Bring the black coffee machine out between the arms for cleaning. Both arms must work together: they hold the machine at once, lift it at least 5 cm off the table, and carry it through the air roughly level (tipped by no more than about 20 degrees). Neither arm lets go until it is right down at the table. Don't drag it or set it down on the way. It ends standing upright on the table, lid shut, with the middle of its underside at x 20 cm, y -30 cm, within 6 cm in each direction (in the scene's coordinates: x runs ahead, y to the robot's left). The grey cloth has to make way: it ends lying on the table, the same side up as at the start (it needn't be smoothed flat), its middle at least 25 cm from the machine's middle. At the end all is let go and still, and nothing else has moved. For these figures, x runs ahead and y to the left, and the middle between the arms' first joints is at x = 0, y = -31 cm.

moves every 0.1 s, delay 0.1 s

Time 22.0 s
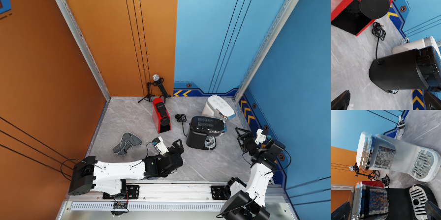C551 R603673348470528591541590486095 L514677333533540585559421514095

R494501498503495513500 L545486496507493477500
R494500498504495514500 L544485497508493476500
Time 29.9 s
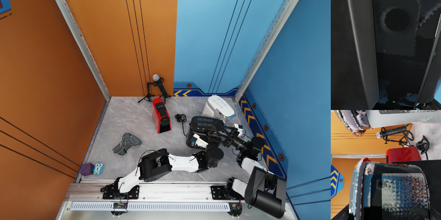C551 R578673354428500569501600500082 L568673353523501597501400501086

R498446498504500502490 L498444495504500501490
R498442498504499502490 L496440494504500501490
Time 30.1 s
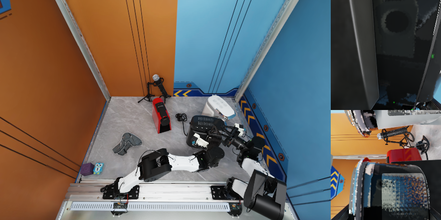C551 R578671354429501570501600500082 L568670353522501598501400501086

R496440496504498502490 L495438492504501501490
R495440495504498502490 L494438491503501502490
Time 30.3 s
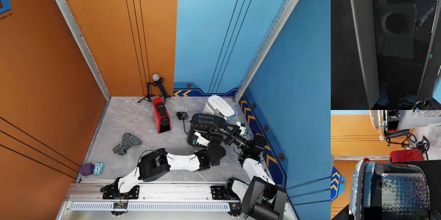C551 R578666354430500571501600500082 L568666353522500598501400500086

R491439494504500503490 L490437490504504502490
R487439493505502503490 L486436491504506503490
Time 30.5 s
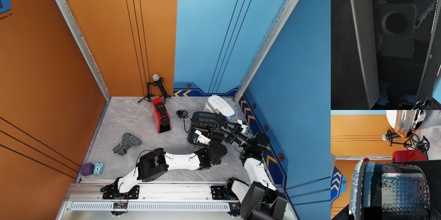C551 R578661354430500571501600501082 L568661353522500598500400500086

R481442494506506504490 L479439493506510503490
R478445495508510505490 L477443494508514504490
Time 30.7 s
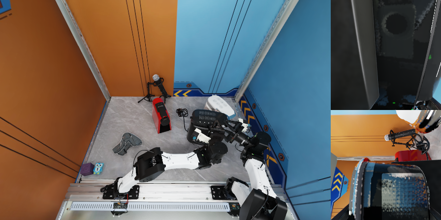C551 R576656353432500573501600501082 L566655353523500597501400500086

R477449496510512505490 L477446495509517504490
R480449497511513505490 L479446496511518504490
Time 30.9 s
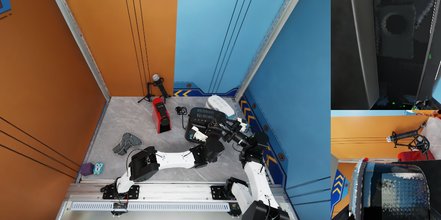C551 R572654353434500576500600500082 L562653353526500596502400500086

R482448497513513504490 L482444496513519504490
R483446496515512504490 L483442494514519504490
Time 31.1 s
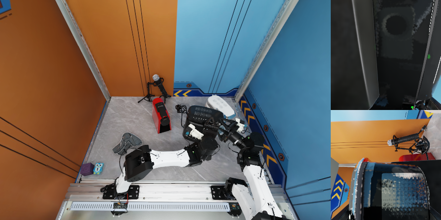C551 R569653354440500580499600500082 L559652354532500595502400500086

R484444495517512504490 L483440493516518504490
R484442493519511503490 L484438491517517503490
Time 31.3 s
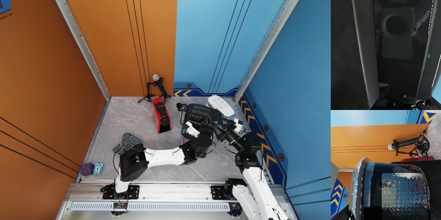C551 R566652354446500584499600500082 L556651356538501592503400500086

R484442490520510503490 L484437487518517503490
R484440487521509502490 L483435484519516502490
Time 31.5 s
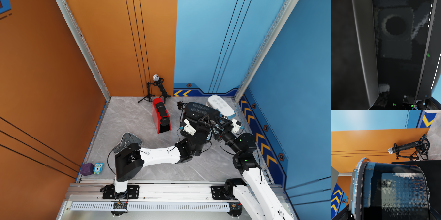C551 R563651355453500588499600500082 L553650357545501589503400500086

R483440483521508501490 L483435480520516501490
R483440481522507500490 L483435478520515500490
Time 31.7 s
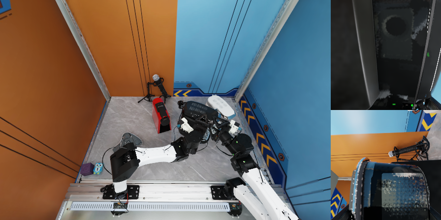C551 R561651355456500590499600499082 L551650357548501588503400500086

R484442478521507499490 L483437475519515500490
R484444476521506498490 L483440473519514499490
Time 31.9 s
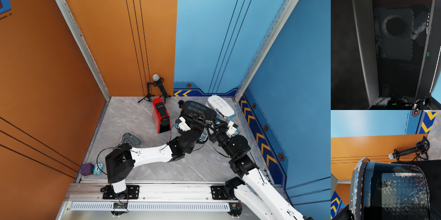C551 R558650354461500592499600499082 L548650357553502585503400500086

R483447474520506497490 L482443471518514498490
R482451473519505497490 L481446471517513497490
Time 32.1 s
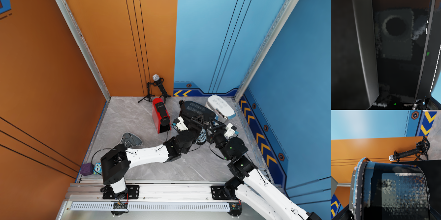C551 R556650351466500594499600499082 L546649355557502582504400500086

R481454473517504496490 L480450470515513497490
R481458472515504495490 L480454469513512496490
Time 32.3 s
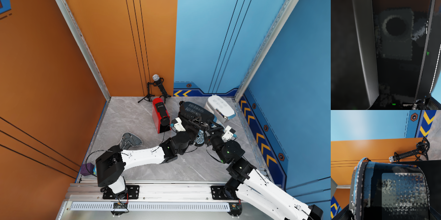C551 R553650348470500596499600499082 L544649352560502580503400500086

R477461471514503494490 L477458467511511495490
R474465470512502494490 L474463466509510495490
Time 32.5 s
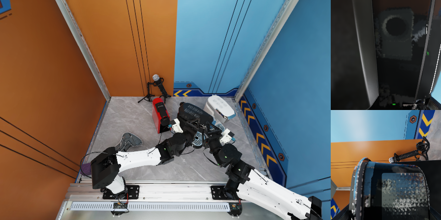C551 R550650345475500597499600499082 L541649349564502577503400500086

R470468468510500494490 L469467464507509495490
R468469466508500494490 L466470463505508494490
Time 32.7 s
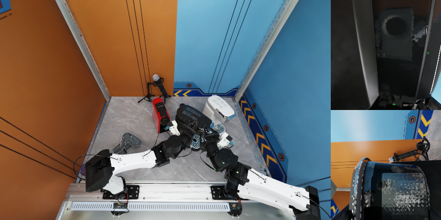C551 R545650339478500598499600500082 L537649344567502574503400500086

R476469475508499494490 L474470471505507494490
R476475475507498495490 L473475472504506495490
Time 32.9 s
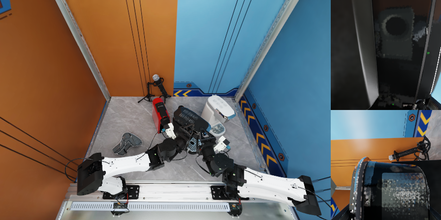C551 R541650336479500598500600500082 L533649341568502573503400500086

R473483474505498494490 L473481470504505495490
R475484475504498494490 L474483471503505494490
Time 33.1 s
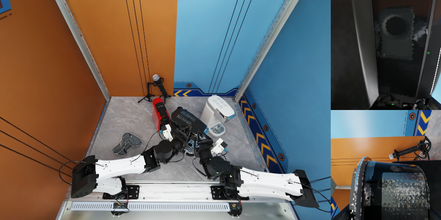C551 R538650333480500598500600500082 L530649338569502572503400501086

R479494481504497494490 L477493478503503494490
R485506487504497494490 L483504483503502495490
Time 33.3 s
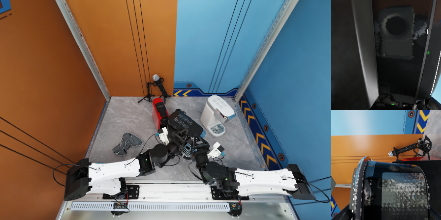C551 R534651329480500598500600500082 L525650334570502571502400501086

R490518491504497494490 L489516486503503495490
R494526493504497495490 L492523491503502495490
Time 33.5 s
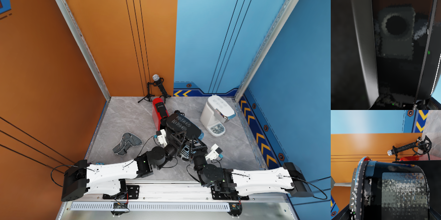C551 R532654327480500598501600500082 L524653333570502571502400501086

R497526496504497495490 L495523493503502495490
R499524498503498495490 L498521494504502495490
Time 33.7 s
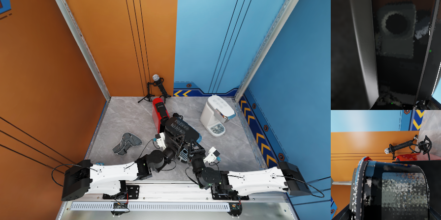C551 R531661326479500598501600500082 L523660332571502571502400501086

R498516498503499495490 L498513494504502495490
R498509498503499496490 L497506494504501496490
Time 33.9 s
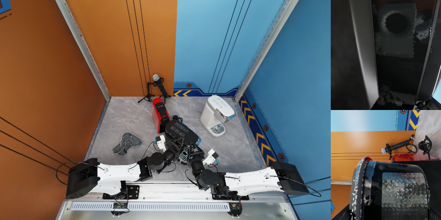C551 R532667326478500598501600500082 L523666331571502570501400502086

R498505498503499497490 L497502494503501497490
R499506498502499497490 L498502495503501497490
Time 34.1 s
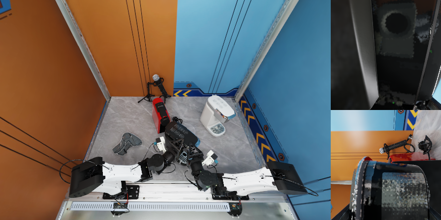C551 R531670326478500598501600500082 L522669331571502571501400502086

R499505498502499497490 L498502496502501498490
R499505498501499498490 L498502495
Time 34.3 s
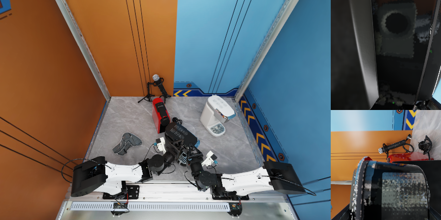C551 R531672326478500598501600500082 L522671331571503571502400502086

R498505498 L498502495501502499490
R499508499499499499490 L498504495
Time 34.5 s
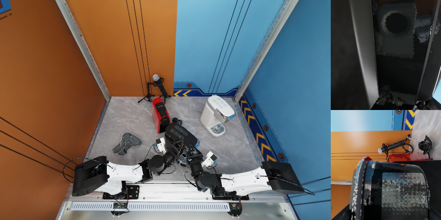C551 R531673326478500598501600500082 L522672331571503571502400502086

R499509499 L498506496499502500490
R499511500 L498507496
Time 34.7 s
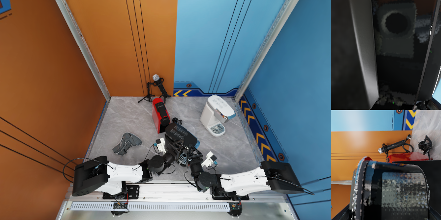C551 R531673326478500598501600501082 L522672331571502570502400502086

R499512500 L498509496
R499509499499499499514 L498505496499501500514
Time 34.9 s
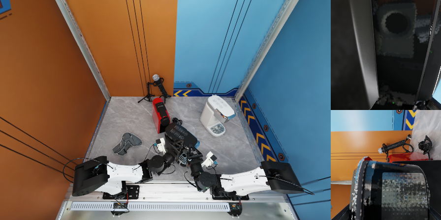C551 R531673326478500598501600501082 L522672331571502570501400502086

R499505500499499498514 L498502496500501499509
R499505500499499498513 L498502496500501499509
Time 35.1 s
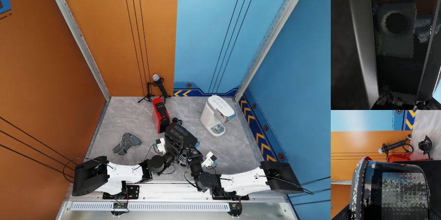C551 R531673326478500598500600500088 L523672331572502570501400502090

R499505500 L496501499
R499504500 L495500499
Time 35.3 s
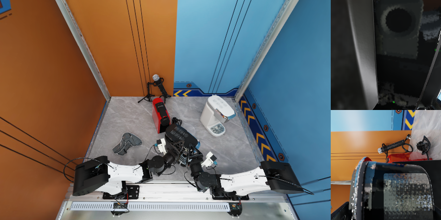C551 R531673326478500598501600500094 L523673330572503569502400503094

R499503500 L495499499
R499503500 L495499499
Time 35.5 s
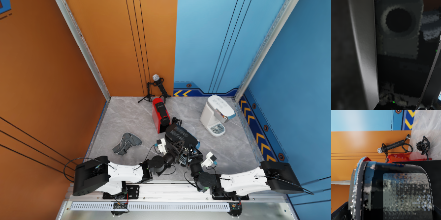C551 R531673326478500598501600500094 L523673330572503569502400503094

R500503500 L495499499
R500503500 L495499499
R499503500 L495499499
R499503500 L495499499
R499503500 L496499499
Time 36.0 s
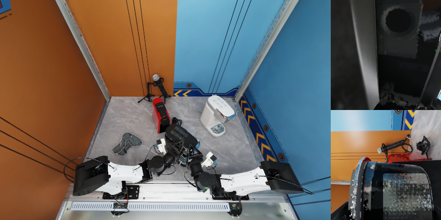C551 R531673326478500598501600500094 L523673330573502569501400502094

R499503500 L497499500
R499503500 L498499500
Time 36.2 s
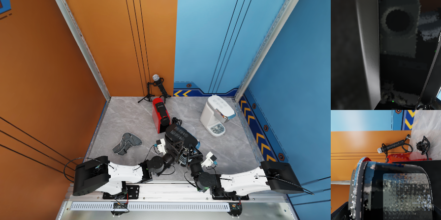C551 R531673326478500598501600500094 L523673330573502569501400502094

R500503500 L498499500
L498499500
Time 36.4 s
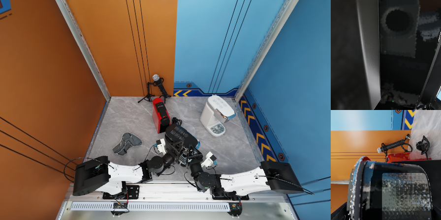C551 R531674326478501597502600500094 L523673330573502569501400502094

L498499500
L498499500
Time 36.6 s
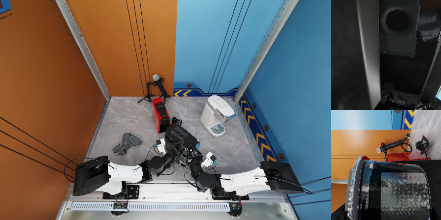C551 R531674326477501597502600500094 L523673330573502569500400502094

L498499500
L498498500
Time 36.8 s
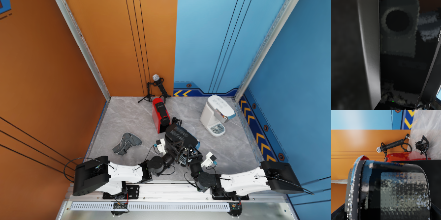C551 R531674326477501597502600500094 L523673330572502569500400502094

L498498500
hold
hold
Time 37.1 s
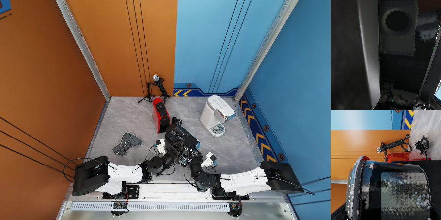C551 R531674326477501597502600500094 L522673330572502569500400502094

hold
R501501494500497500500 L495499496
R502501487500494500500 L491500492
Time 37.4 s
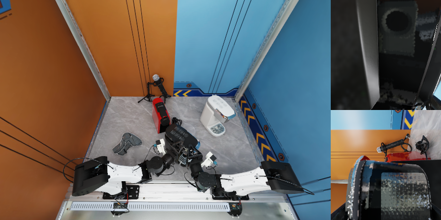C551 R531674326477501597502600500094 L522673330572502569500400502094

R503501481500492500500 L488501489
R502502479500491499500 L487503488
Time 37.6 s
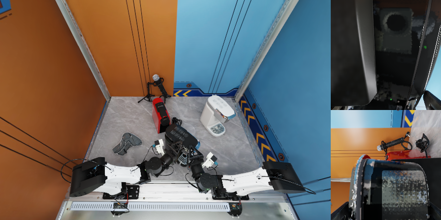C551 R531674324473500596501600500094 L520672329571501570499400501094

R503503479500492498500 L489504486
R503504481501493497500 L491504485
